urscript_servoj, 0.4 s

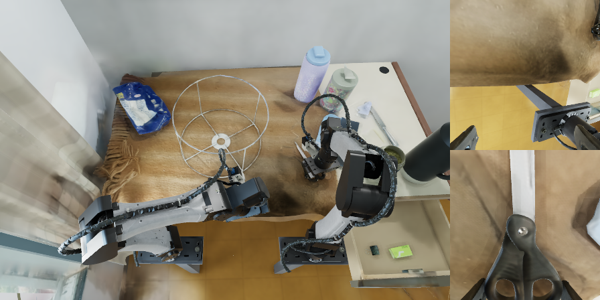R joints -10 96 54 -49 0 -30, 265 -275 20, -1 0 -100, 36 -93 0, 69. L joints -70 68 48 -43 -5 -79, 108 -29 118, 23 -39 -89, 13 -90 43, 93. Camera -127 36 914, 48 2 -88, 1 -100 -2
servoj([-0.1700, 1.6776, 0.9482, -0.8493, 0.0009, -0.5310]) # right
rq_move(67) # right
servoj([-1.2238, 1.1891, 0.8314, -0.7468, -0.0832, -1.3841]) # left
rq_move(1) # left

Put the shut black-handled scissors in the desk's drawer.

servoj([-0.2300, 1.5244, 1.0760, -1.1316, 0.0014, -0.4292]) # right
rq_move(76) # right
